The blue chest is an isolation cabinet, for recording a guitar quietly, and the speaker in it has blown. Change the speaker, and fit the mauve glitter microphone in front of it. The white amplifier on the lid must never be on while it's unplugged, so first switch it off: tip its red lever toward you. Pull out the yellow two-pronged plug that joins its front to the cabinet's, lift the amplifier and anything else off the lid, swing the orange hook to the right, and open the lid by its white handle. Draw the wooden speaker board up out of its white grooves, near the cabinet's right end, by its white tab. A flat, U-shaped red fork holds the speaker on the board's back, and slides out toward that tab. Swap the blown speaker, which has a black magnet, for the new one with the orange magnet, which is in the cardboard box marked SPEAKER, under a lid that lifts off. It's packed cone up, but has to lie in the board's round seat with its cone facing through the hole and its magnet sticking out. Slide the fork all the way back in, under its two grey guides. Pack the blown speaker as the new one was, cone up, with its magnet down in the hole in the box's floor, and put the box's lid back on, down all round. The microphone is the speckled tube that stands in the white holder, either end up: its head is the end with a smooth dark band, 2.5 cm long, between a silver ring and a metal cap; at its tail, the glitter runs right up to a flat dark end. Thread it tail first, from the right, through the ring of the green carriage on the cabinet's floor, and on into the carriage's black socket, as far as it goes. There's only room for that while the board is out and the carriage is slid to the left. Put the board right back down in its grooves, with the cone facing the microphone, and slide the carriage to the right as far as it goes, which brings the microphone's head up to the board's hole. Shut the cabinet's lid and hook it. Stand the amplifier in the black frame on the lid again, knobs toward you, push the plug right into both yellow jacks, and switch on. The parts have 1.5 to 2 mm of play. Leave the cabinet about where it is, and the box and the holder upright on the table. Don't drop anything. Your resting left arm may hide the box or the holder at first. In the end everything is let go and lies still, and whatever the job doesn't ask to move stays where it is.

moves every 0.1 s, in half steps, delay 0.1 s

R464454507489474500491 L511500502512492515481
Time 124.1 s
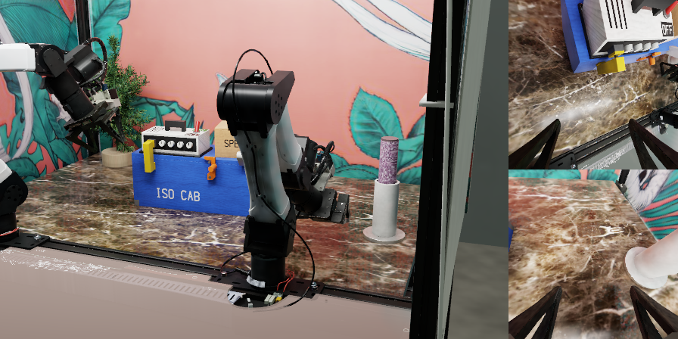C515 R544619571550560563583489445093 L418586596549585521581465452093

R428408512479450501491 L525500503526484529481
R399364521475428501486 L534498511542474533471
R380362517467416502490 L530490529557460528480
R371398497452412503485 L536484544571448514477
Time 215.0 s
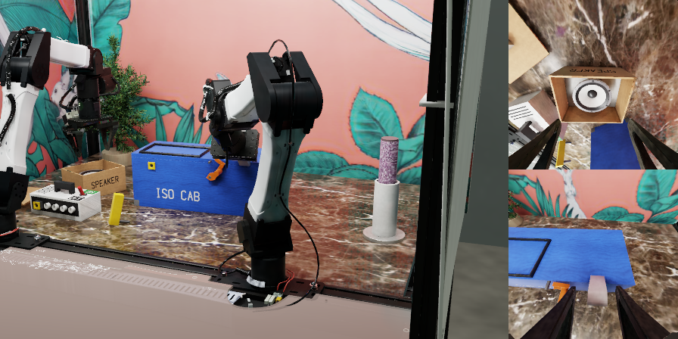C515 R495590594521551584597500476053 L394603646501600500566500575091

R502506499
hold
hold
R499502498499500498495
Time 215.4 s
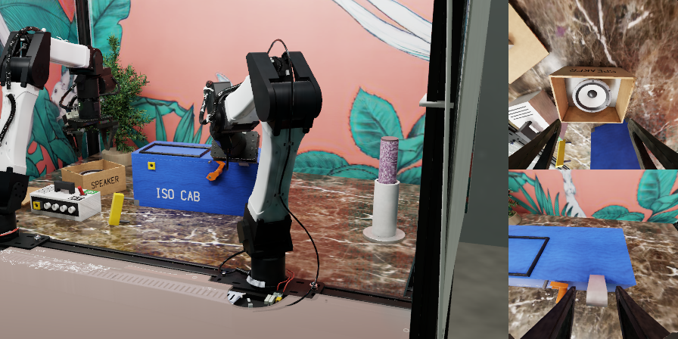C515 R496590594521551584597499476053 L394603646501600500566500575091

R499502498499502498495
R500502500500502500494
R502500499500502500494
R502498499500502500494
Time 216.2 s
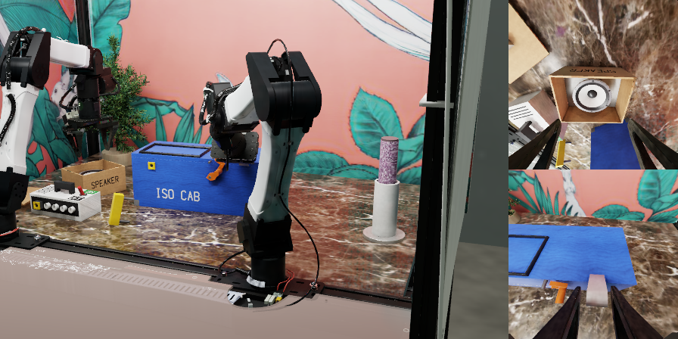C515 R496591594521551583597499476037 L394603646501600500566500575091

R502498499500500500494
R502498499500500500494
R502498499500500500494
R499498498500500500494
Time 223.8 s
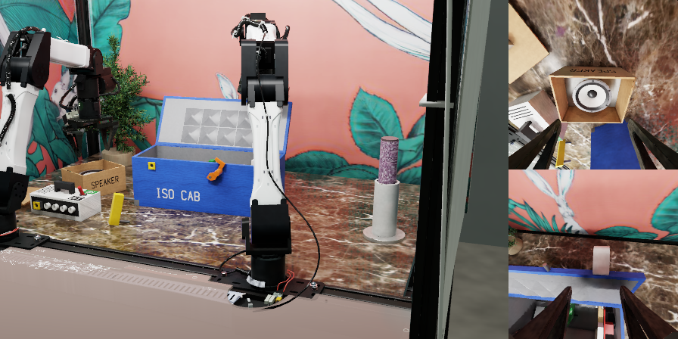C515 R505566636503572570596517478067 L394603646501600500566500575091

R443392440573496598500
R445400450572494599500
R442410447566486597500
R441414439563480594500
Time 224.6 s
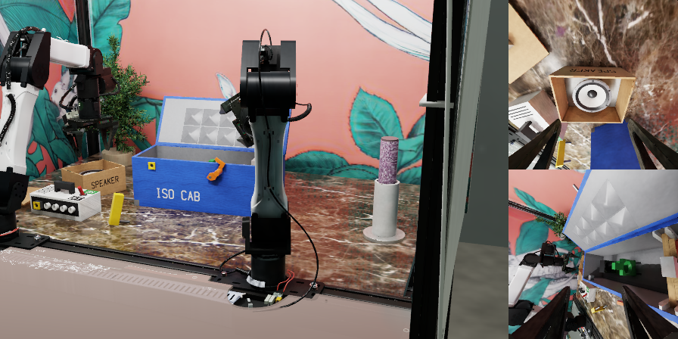C515 R485576603444533576545589494069 L394603646501600500566500575091

R440420403538448562500
R440428397534442556500
R436424420534452540500
R432424444536464527500
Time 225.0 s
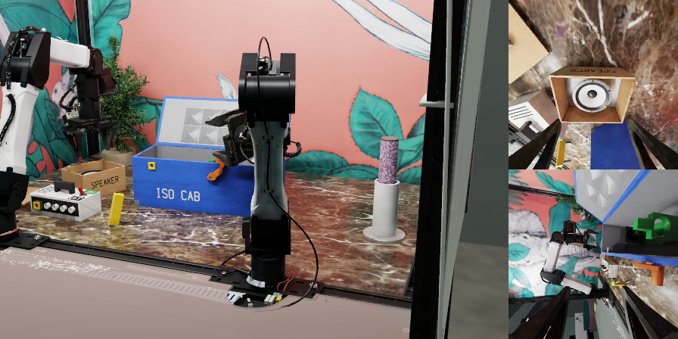C515 R476578590422514562518598500069 L394603646501600500566500575091

R452422475535480514500
R479432491533492509500
R503440503530502506500
R509446507527504505500
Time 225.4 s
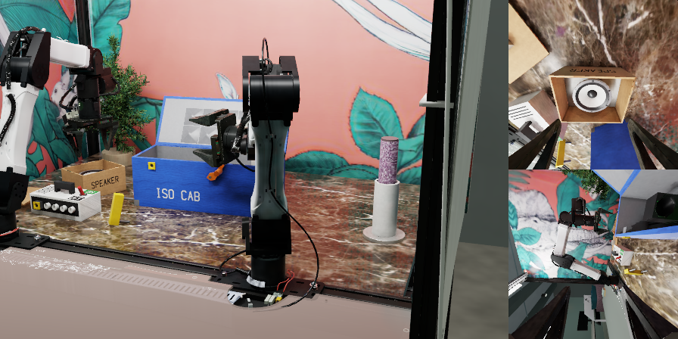C515 R467575584414504550509599506069 L394603646501600500566500575091

R511452507525506503500
R511454507525506503500
R508456505524504502500
R508462505522504500500
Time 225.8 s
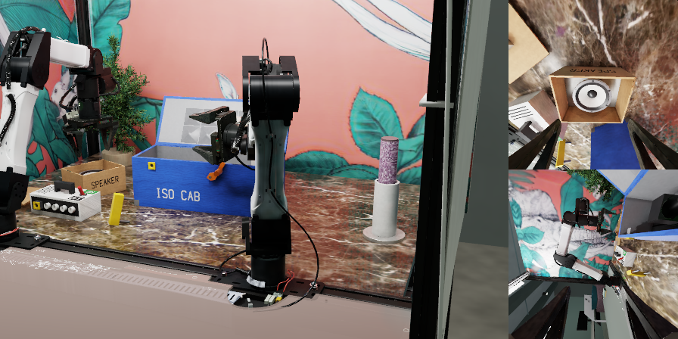C515 R467573584414502551507599509069 L394603646501600500566500575091

R508468504517504500500
R505474502515504501500
R503478503511502500500
R501486502506502500500
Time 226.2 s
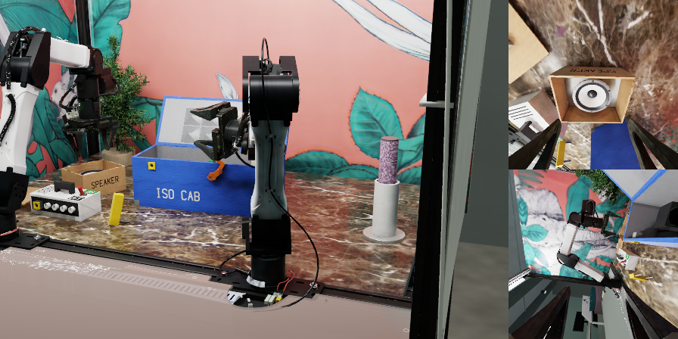C515 R468570584414498551507599515069 L394603646501600500566500575091

R501494502
R501496502
hold
hold
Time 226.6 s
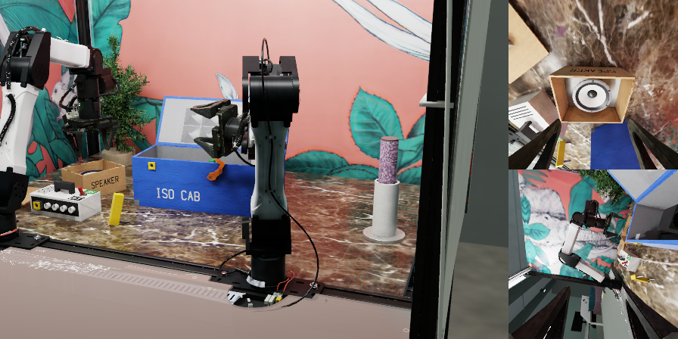C515 R468569584414497552507598517069 L394603646501600500566500575091

hold
hold
hold
hold
hold
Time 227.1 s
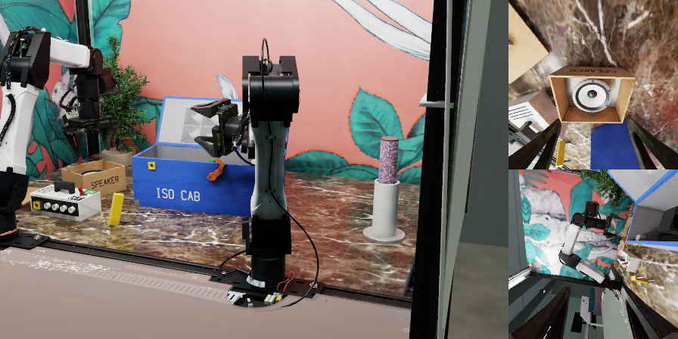C515 R468569585415498552507598516069 L394603646501600500566500575091

hold
hold
hold
hold
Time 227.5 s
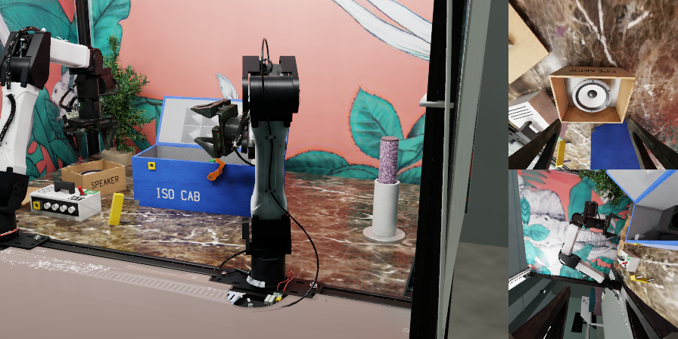C515 R468569585415498552507598516069 L394603646501600500566500575091

L499510498
L499520498
L499530496500502500500
L499532498
L500530500502504499500
L501528502
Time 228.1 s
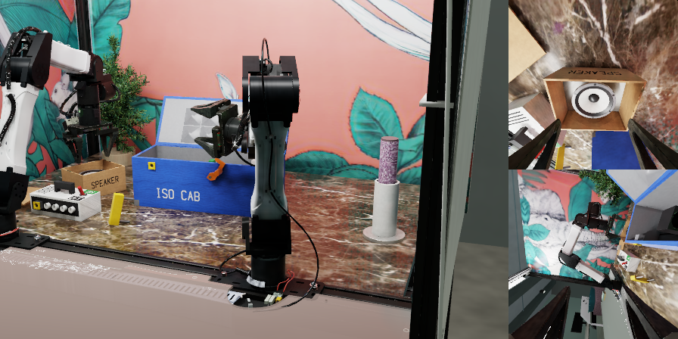C515 R468569585415498552507598516069 L394608646500600499566501575091

L500526504504506499500
L500526504504506499500
L501524504
L501522504
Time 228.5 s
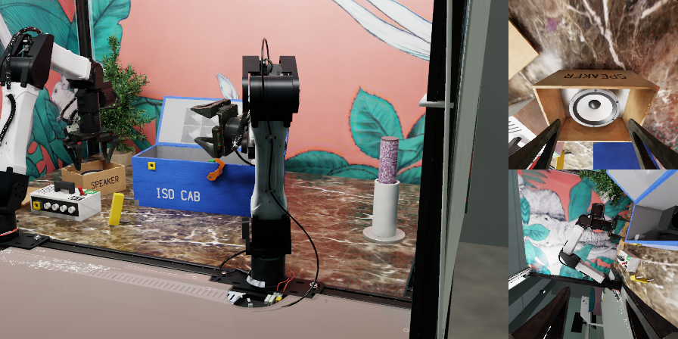C515 R468569585415498552507598516069 L394612645501600499568500574091

L501520504
L501520504
L501522502
L500522500
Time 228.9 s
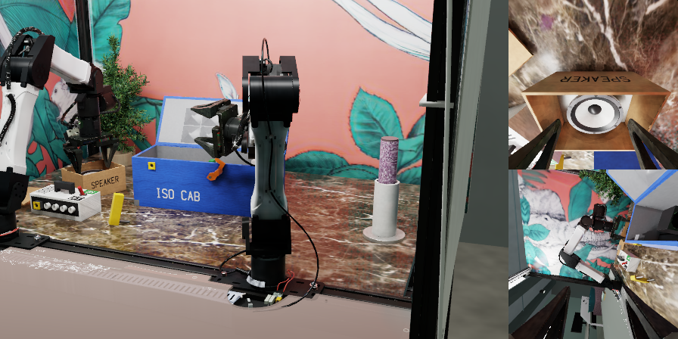C515 R468569585415498552507598516069 L394615645501600500568500573091

L500518500
L502520499
L500522500
L499522498
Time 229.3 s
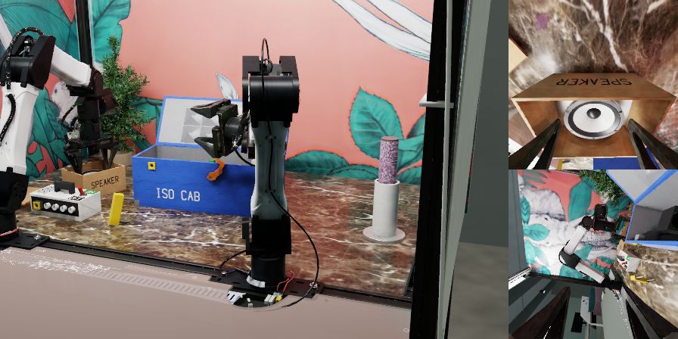C515 R468569585415498552507598516069 L394617646501600501568499573091

L499518498
L499514498
L499514496
L499514496
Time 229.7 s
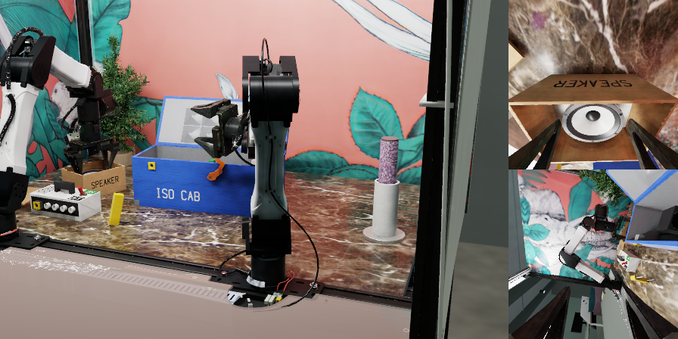C515 R468569585415498552507598516069 L394617646501600501568498573091

L500514494
L500512496
L499512496
L499510498
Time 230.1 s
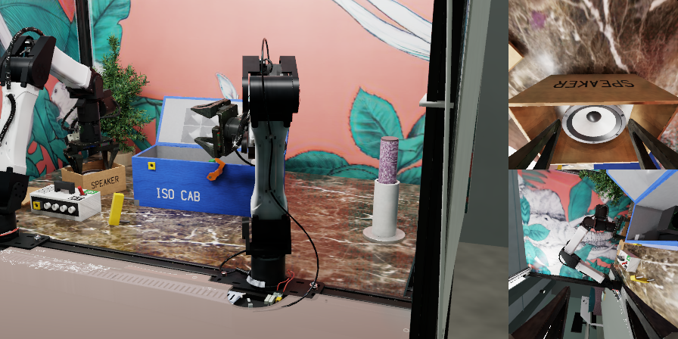C515 R468569585415498552507598516069 L394618646501600501569498573091

L499508498
L499504498
hold
hold
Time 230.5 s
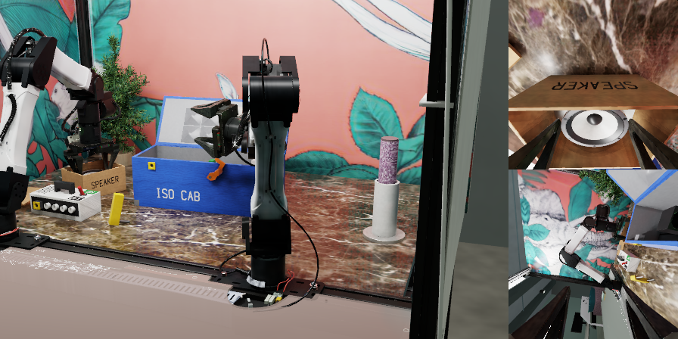C515 R468569585415498552507598516069 L394619645501600500569499573091

hold
L500500500498500501460
L500500500500500500460
L500500500500500500460
L501500502500500500460
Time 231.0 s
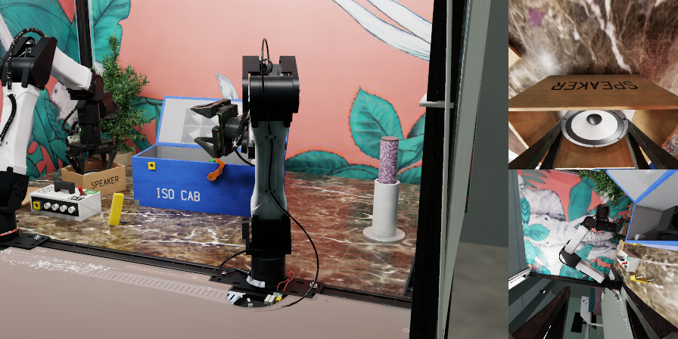C515 R468569585415498552507598516069 L394619645501600500569499573080

L501500502500500500460
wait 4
L501484502
L501470502
L501444502
L501420502
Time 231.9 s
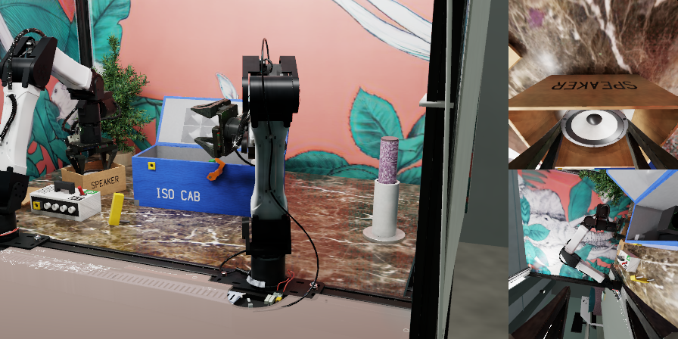C515 R468569585415498552507598516069 L394617646501600499569500573080

L500396500
L499380496
L504386482507500495490
L509400467507500491490
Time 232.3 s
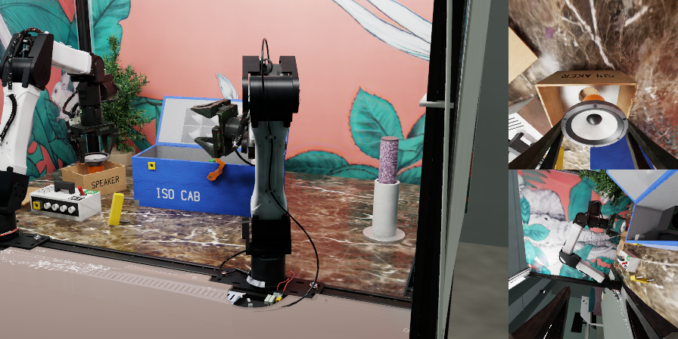C515 R468569585415498552507598516069 L395604649502600502569497573080

L530402437522504474490
L553390425541506457490
L573380415555512443490
L586374427563514434490
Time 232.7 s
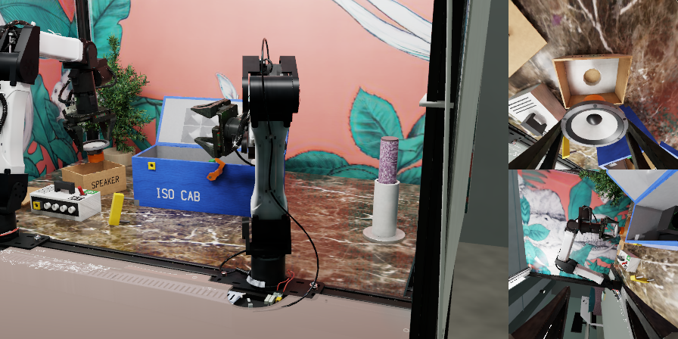C515 R468569585415498552507598516069 L398595638511599508570486570080

L593380446564518427490
L596388449562522425490
L598392448559528424490
L603390444560534422490
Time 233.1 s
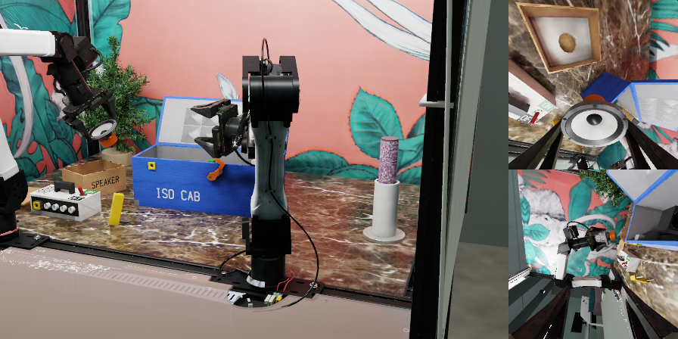C515 R468569585415498552507598516069 L411581622546583531566445552080

L605396439560542420490
L608404434561546419490
L611416426561554417490
L612420422561560417490
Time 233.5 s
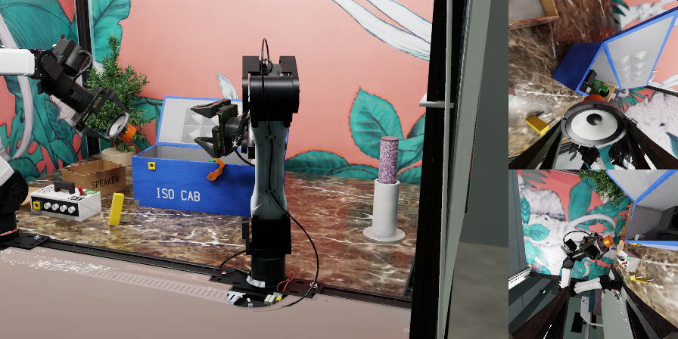C515 R468569585415498552507598516069 L424578609575558531552418525080

L612420417562566415490
L610414412564570410490
L607408404565572407490
L605404399567576404490
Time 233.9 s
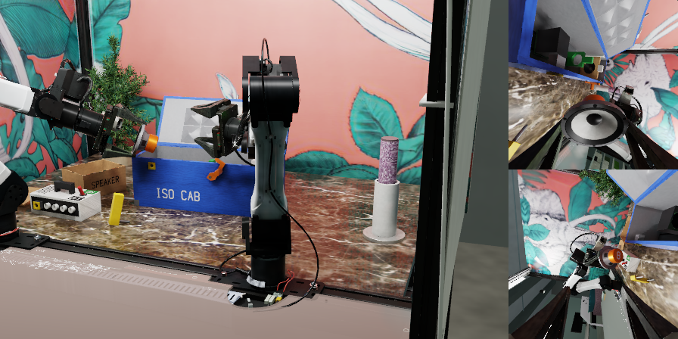C515 R468569585415498552507598516069 L438582597593534514534406503080

L574398419557558419490
L547398437549542430490
L520396456542528441490
L502396476536514452490
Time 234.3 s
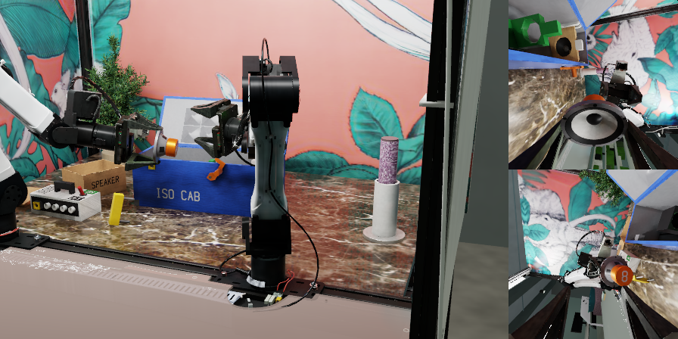C515 R468569585415498552507598516069 L450581587599510491509402485080

L494410485529508463490
L493432488522504473490
L492442490517504477490
L492444490516502479490
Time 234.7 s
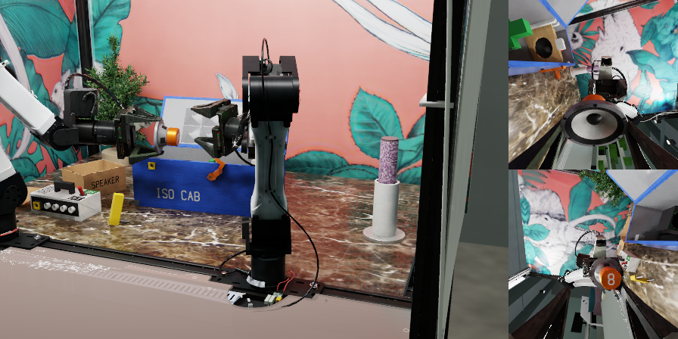C515 R468569585415498552507598516069 L450577586599503489501402479080

L492450490514502482490
L493460494511502485490
L497476497509500490490
L498490501
